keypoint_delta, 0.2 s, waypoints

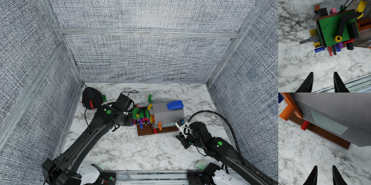R 256 766 299, -37 78 50, 81 1 58, 26. L -47 672 345, 23 90 37, 97 -17 -18, 35. Camera 900, 2 78 63, 100 -3 0

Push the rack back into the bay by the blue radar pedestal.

R500500500496500497504500503 L459500505550472484559478527
